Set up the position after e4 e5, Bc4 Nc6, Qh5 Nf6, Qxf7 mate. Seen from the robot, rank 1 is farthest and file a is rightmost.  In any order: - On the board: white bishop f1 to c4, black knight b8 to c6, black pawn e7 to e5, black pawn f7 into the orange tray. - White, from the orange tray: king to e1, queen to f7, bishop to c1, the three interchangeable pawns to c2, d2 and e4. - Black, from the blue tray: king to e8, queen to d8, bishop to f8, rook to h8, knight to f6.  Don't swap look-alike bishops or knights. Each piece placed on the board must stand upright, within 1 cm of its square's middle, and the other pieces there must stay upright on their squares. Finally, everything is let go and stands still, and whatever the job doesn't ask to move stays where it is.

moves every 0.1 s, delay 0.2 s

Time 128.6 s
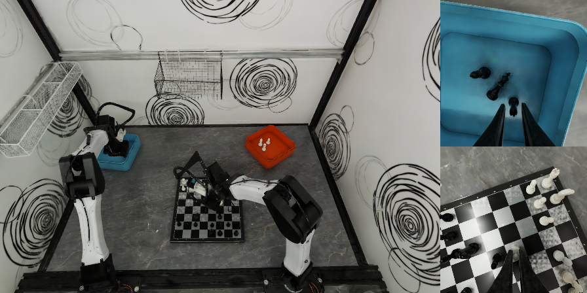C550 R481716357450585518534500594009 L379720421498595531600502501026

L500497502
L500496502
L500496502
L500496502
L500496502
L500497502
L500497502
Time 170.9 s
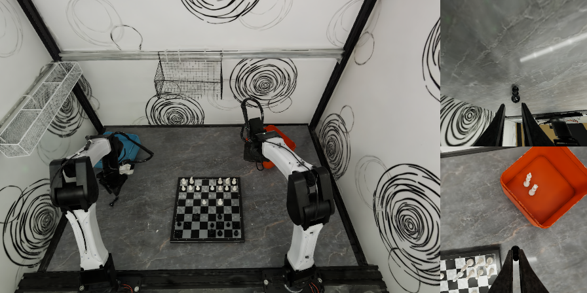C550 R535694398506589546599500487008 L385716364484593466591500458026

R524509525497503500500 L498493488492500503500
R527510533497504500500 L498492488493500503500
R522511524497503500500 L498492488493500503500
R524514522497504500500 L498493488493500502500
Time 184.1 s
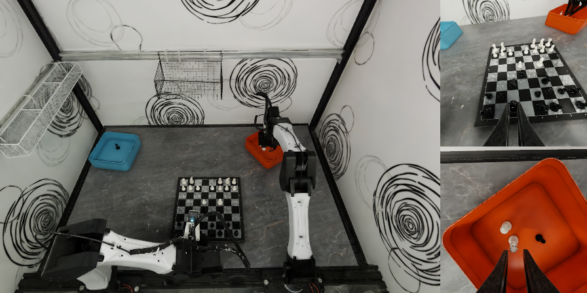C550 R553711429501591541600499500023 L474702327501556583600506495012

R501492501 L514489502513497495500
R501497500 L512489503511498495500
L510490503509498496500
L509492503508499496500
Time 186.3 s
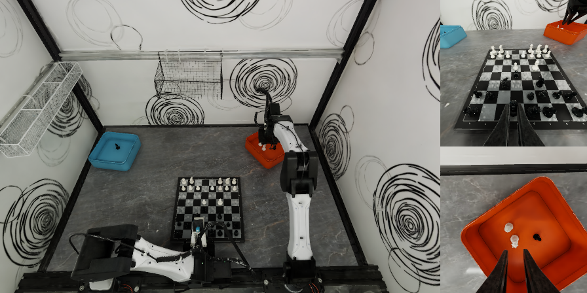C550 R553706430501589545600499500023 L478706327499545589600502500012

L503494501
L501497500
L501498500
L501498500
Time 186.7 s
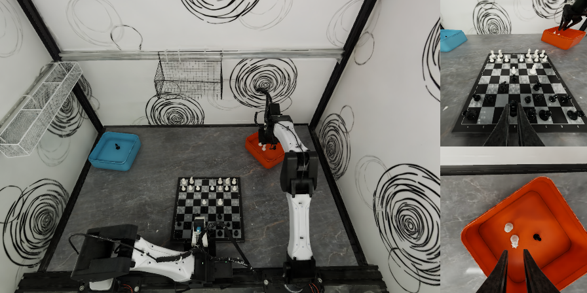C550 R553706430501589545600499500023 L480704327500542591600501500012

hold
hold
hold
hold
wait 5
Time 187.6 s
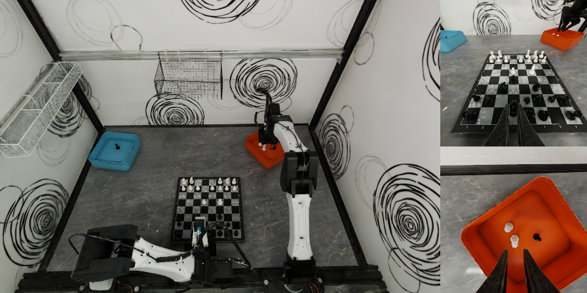C550 R553706430501589545600499500023 L480703327500541591600500500012

R500507502 L500506500
R500512503 L501511500
R499514504 L501514500
R499517504 L500515500
R500518504 L500513499
R500521502 L499513499
R500521502 L497514499
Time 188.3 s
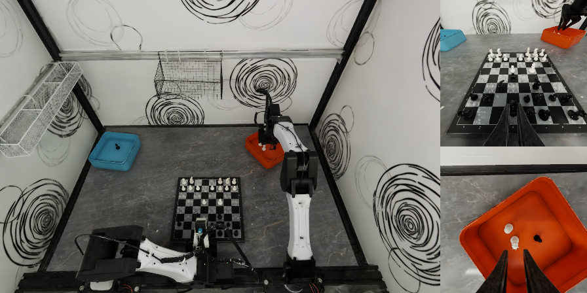C550 R553707430501589546600499500023 L481706327500541591600501500012

R500521502 L496515500
R500519503 L495514500
R500518503 L495511500
R500516502 L496509500
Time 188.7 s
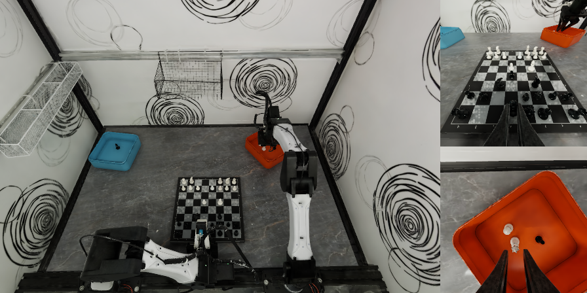C550 R553710430501589546600499500023 L481708327500541591600500500012

R499515502 L495507500
R500515501 L495507500
R500515500 L495507500
R500515500 L495507500
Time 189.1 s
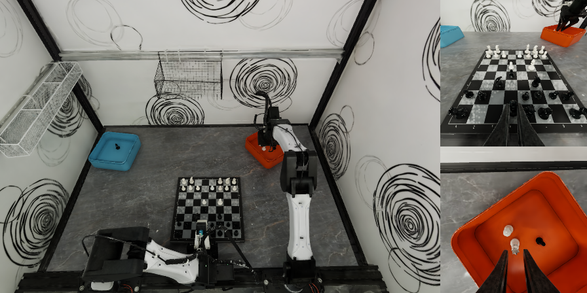C550 R553710431500589546600499500023 L482709327500541591600499500012

R500515500 L495507500
R500514501 L494507500
R500514501 L494507500
R500514500 L495506500
R500514500 L497504500
R500514500 L497504500
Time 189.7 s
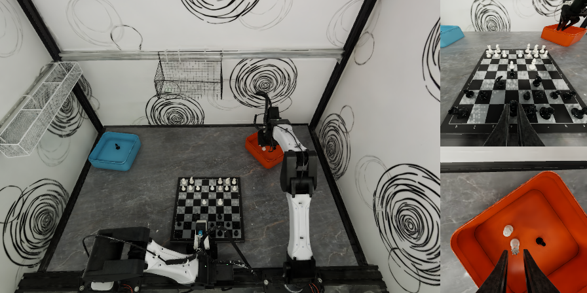C550 R553711431500589546600499500023 L481710327500541591600500500012

R499514500 L497504500
R499514500 L497504500
R500514500 L497504500
R500514500 L497504500
R500514500 L497504500
R500514500 L498503500
R500514500 L498502500
R500513500 L498501500
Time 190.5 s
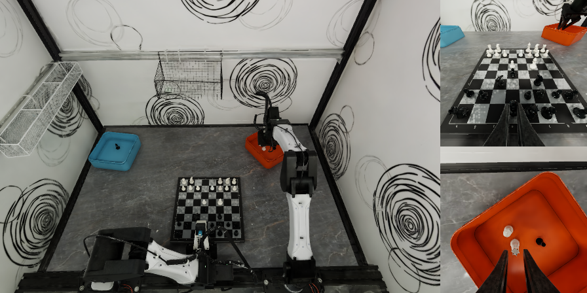C550 R553711431500588547600499500023 L481711327500541591600500500012

R500511499 L498502500
R500506500 L498501500
L498501500
L498501500
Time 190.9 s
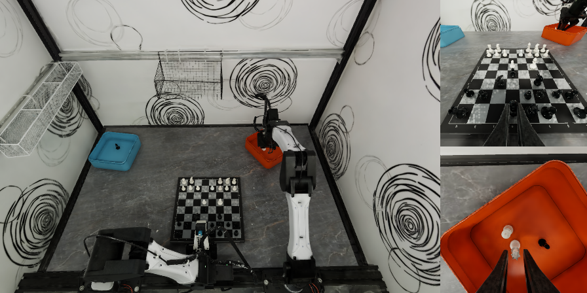C550 R553714430501589545600499500023 L481711327500541591600500500012

L498501500
R500500500500500500495 L498501500500500500514
R500500500499500500495 L499501500500500500509
R500500500499500500494
R500500500500500500494
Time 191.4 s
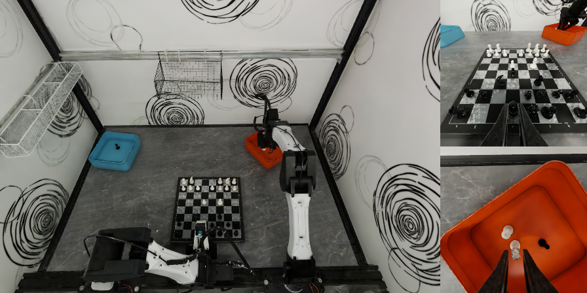C550 R553714430501589545600499500020 L481711327500541591600500500020

R500500500500500500494
R500499500500500500495
R500499500500500500495
R500499500500500500495
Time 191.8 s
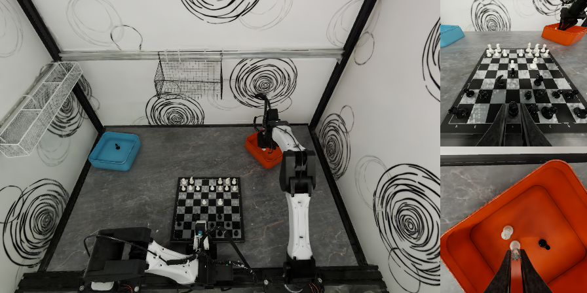C550 R553714431501589545600499500013 L481711327500541591600500500022

R500499500500500500495
R500492500500500500507 L499492500
R500483500 L499484500
R500472499 L499473500
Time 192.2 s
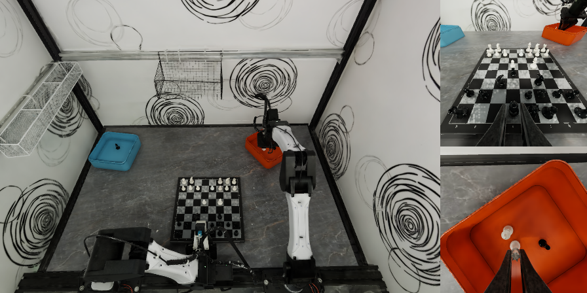C550 R553714431501589545600499500013 L480711327500541591600500500022

R500464499 L500462500
R495454491499499500500 L493451510499500497500
R491447482498498500500 L484448519497499497500
R484452472497496500500 L474460527496499499500
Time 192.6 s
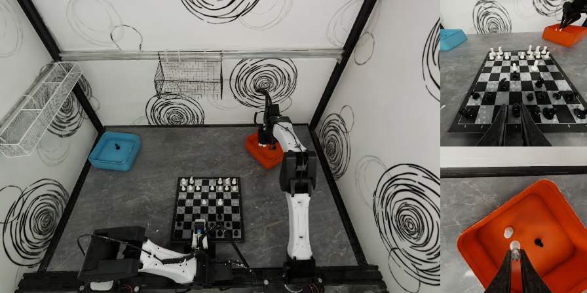C550 R553707432500588547600499500013 L479706327499541591600502500022

R477452465497494500500 L467477531494499502500
R473448463500493500500 L469492529492501504500
R478454470501495501500 L483498519492503502500
R478465469502494501500 L487497520493504499500
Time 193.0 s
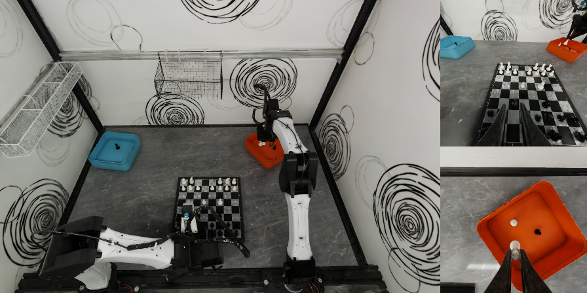C550 R549698427499590543600499503013 L469694336496542591600499505022

R476477466501494501500 L486497523493504498500
R472484460500492501500 L480497528492504497500
R474479473504493501500 L489495522494504496500
R473475477506493502500 L492494522495506495500
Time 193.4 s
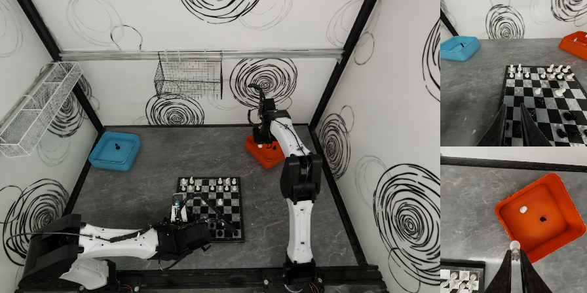C550 R543693416498592540600499508013 L459694344492546588600504507022

R473475476507493502500 L491496524494506495500
R471478469506493502500 L483496529494505495500
R475479475505494502500 L491493523496505494500
R474479476506494502500 L494492523497507494500
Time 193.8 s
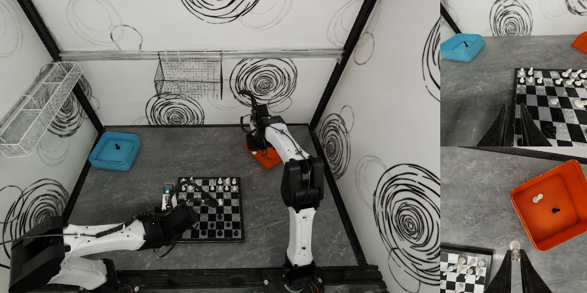C550 R535693407495592539599499516013 L450695351489551585599505510022

R475481475506494502500 L492492526497507494500
R472484467504494502500 L485492531496506493500
R477482474504495502500 L492490525498506493500
R477481475505495503500 L495489525499508493500
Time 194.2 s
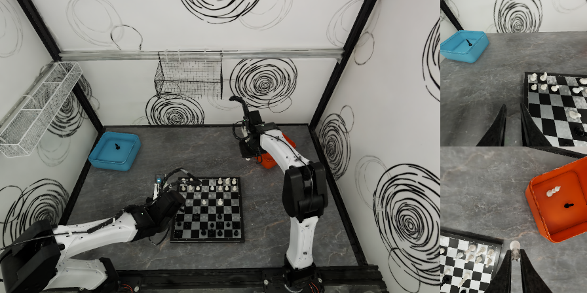C550 R527692398492592539597499524013 L441696359487556581599506512022

R477483473505496503500 L494488529499508493500
R474486466504495502500 L488486535499507492500
R477485473504496502500 L495484530501507492500
R478485474504496502500 L499481533502508492500
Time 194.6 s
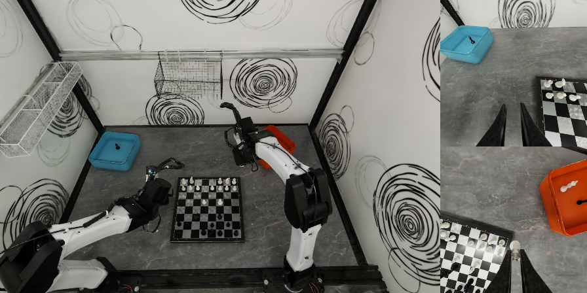C550 R519691389489591539595499530013 L432698366485562577599507513022

R478486473504496502500 L497479537503508492500
R476488467503496502500 L490478543503507492500
R479487472503496502500 L494478537504506493500
R479488473503497503500 L496478537505508493500
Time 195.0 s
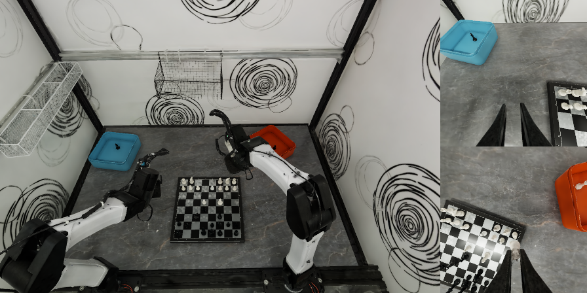C550 R511691380486591539593499537013 L424699372485567573599507514022

R480490472503497502500 L494478540504507494500
R477492466503496502500 L487477545504507494500
R480491472503496502500 L491477538505506494500
R481491474503497503500 L491479535504507494500
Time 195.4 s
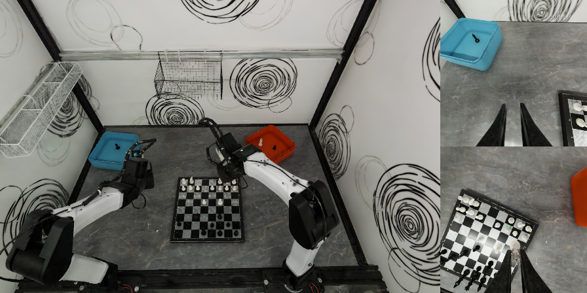C550 R503691371483591537590499543013 L416699381486570569599505515022

R480492474503497503500 L490480536503507495500
R477495468503496502500 L484481542502506495500
R480494473503497502500 L488481535503506496500
R481495474503497503500 L488481533503506496500
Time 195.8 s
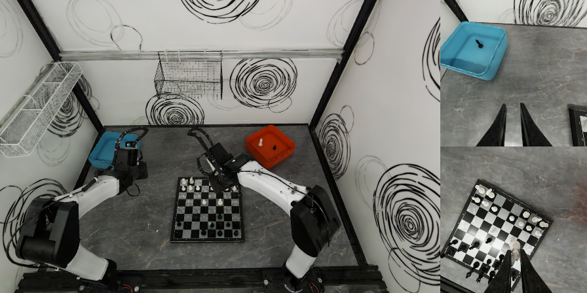C550 R494692360480591536586499551013 L407699391486573567599504516022

R482496474503498503500 L487482534502506496500
R479498469503497503500 L481481541502505496500
R481496475503497503500 L484482534503505496500
R482498477503498503500 L485484532502505496500
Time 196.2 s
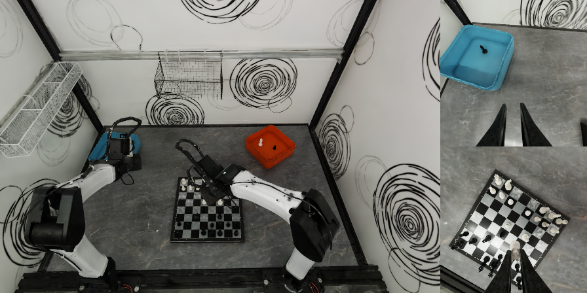C550 R488694352478591535583499555013 L401699398487575564599504516022

R482500477503498503500 L484485533501506496500
R479505473502497503500 L479485540502505496500
R483504476502498503500 L483485532503505496500
R486507483501499502500 L484487530502505496500
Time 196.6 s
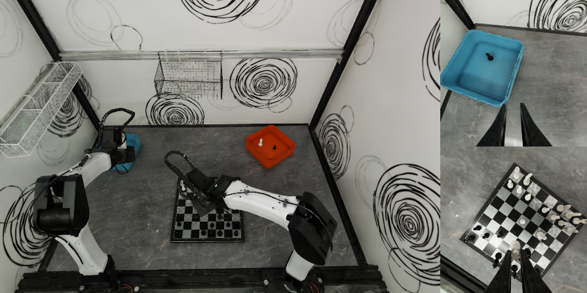C550 R481696343475591534580499560013 L392699406487578561598503517022

R489511487501500502500 L484488533501505496500
R487515485501499501500 L478488540502505497500
R490515486 L482489531502504497500
R493514491 L483493528501504497500
